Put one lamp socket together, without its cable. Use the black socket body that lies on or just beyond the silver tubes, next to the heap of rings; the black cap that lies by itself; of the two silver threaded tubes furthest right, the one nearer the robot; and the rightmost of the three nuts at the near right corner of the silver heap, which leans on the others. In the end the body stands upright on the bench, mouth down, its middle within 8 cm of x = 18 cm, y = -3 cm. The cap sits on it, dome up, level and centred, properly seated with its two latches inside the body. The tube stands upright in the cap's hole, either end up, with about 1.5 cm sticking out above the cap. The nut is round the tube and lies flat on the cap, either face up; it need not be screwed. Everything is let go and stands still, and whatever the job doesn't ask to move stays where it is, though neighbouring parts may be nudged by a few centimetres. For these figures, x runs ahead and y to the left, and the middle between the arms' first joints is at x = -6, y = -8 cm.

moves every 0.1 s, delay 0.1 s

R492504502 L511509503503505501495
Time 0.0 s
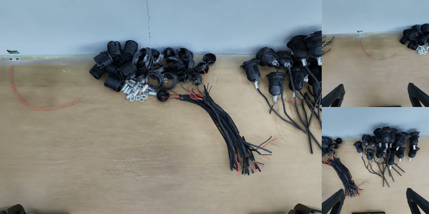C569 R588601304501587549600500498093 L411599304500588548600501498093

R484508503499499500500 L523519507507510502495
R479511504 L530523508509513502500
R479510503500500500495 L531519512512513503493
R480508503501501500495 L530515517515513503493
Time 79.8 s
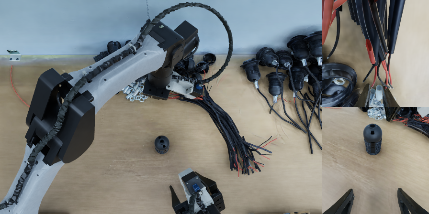C569 R513668263462555574588498547066 L497674323491600501479499402020

L500500497
L500500498
L500500497
L500500497
L500500497
L500500498
L500500498
L499500498
L499500498
L499500498
L500500498
L500500498
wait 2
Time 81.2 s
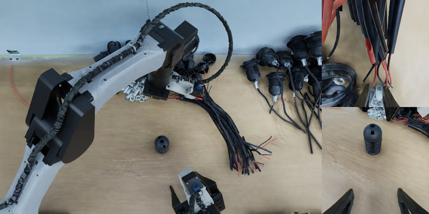C569 R513668263462555574588498547066 L497674323491600501479499402020

hold
hold
hold
hold
hold
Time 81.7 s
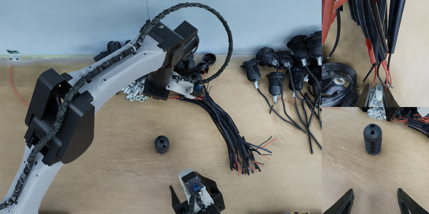C569 R513668263462555574588498547066 L497674323491600501479499402020

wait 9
L500500498
L501500496
L501500496
L500500496
L501500497
L500500497
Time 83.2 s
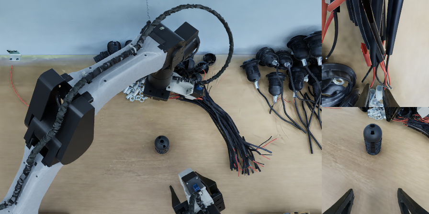C569 R513668263462555574588498547066 L497674323491600502479500402020

L500500498
L501500498
L501500498
L500500498
L500500498
L501500498
L501500498
L501500498
L501500498
L502500498
L503500498
L503500499
L503500502
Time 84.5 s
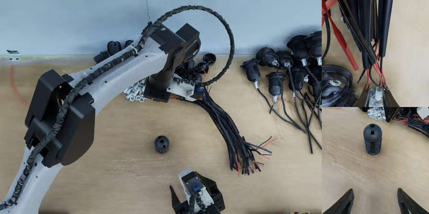C569 R513668263462555574588498547066 L497674322490600501479499402020

L502500504
L502500505
L502500505
L502500505
L502500505
L502500505
L502500505
L502500505
L502500505
L502500505
L502500505
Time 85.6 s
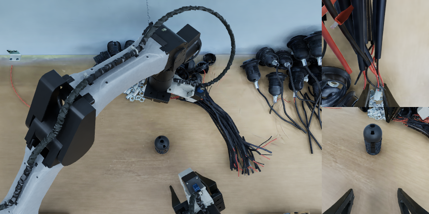C569 R513668263462555574588498547066 L497673321491600500478498402020

L501501503
L501501502
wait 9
L501500502501500500495
L501500502501499500495
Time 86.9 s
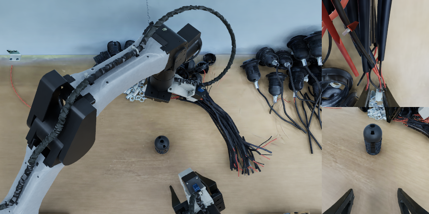C569 R513668263462555574588498547066 L498674322491600500479498402019

L500500501501500500492
L500500500500500500493
L499500500500500501495
L499500499500500501495
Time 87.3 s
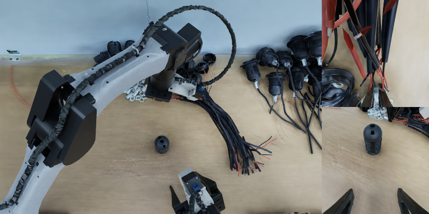C569 R513668263462555574588498547066 L498674322492600501479499402009

L499500499500500501495
L498500499500500501495
L498500500500500501506
hold
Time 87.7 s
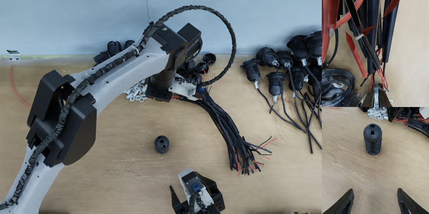C569 R513668263462555574588498547066 L498674322492600501479499402008

hold
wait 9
L501498499
L503497499
L504492499
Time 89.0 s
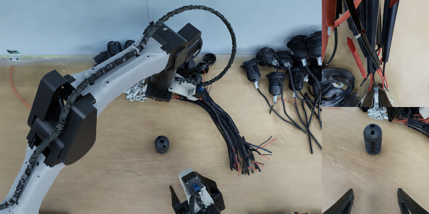C569 R513668263462555574588498547066 L498673322491600501479499402008

L504488498
L503490497
L502494496
L501498496
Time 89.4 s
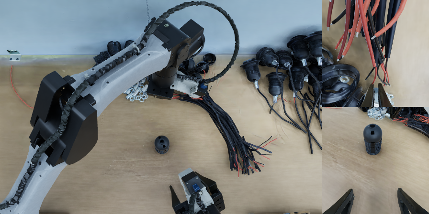C569 R513668263462555574588498547066 L499671323491600501479499402008

L501498498
L502498499
L502498499
L502499499
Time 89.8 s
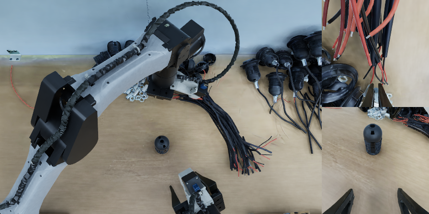C569 R513668263462555574588498547066 L499671322490600501479499402008

L501499498
L501499499
L501499499
L501499498
L502499498
L501499498
L503488497500500498500
L504477496499500496500
L504470493498500488500
L503467489497500480500
L503464485496501473500
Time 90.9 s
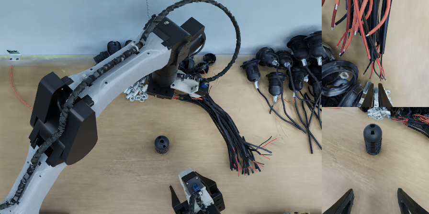C569 R513668263462555574588498547066 L498669319494600497480496402008

L506457491498501468500
L512456496500501464500
L514460493500502464500
L515464487499503464500
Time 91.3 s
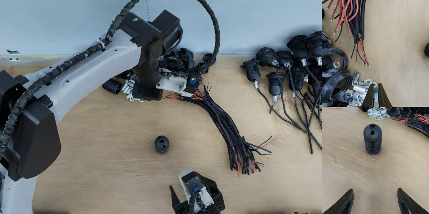C569 R513668263462555574588498547066 L496660315519598493482496402008

L516465485499503464500
L516464483500503463500
L516463482501503463500
L516462481501503463500
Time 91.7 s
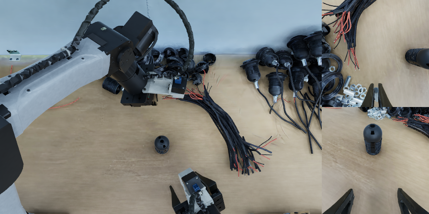C569 R513668263462555574588498547066 L496656308544589488482496402008

L517462480501502462500
L516461480501502462500
L514461480500502462500
L514459481501502462500
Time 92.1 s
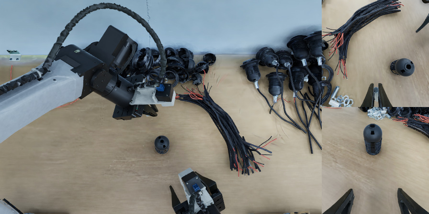C569 R513668263462555574588498547066 L497652299567573485482497402008

L513458480501502462500
L511457479501502462500
L510455479501502462500
L509455480502502462500
